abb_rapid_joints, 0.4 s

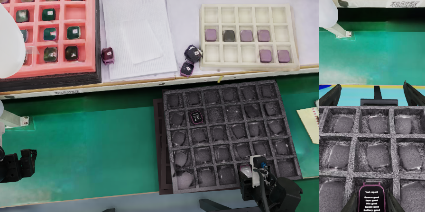R joints -20 24 23 -51 -15 -18, 176 -317 109, 66 4 -75, 6 -100 0, 43. L joints 13 76 98 -85 6 11, 269 347 316, 46 1 -89, 1 -100 0, 92. Camera 175 -21 949, 30 -3 -95, -9 -100 0
T_ROB_R: MoveAbsJ [-20.2,24.0,23.3,-51.0,-15.0,-17.8], vmax, fine, tool0;
T_ROB_R: g_MoveTo 43.1;
T_ROB_L: MoveAbsJ [12.9,76.3,97.9,-84.9,6.0,11.4], vmax, fine, tool0;
T_ROB_L: g_MoveTo 91.8;

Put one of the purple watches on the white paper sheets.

T_ROB_R: MoveAbsJ [-19.1,23.9,23.4,-51.5,-13.7,-16.6], vmax, fine, tool0;
T_ROB_R: g_MoveTo 41.8;
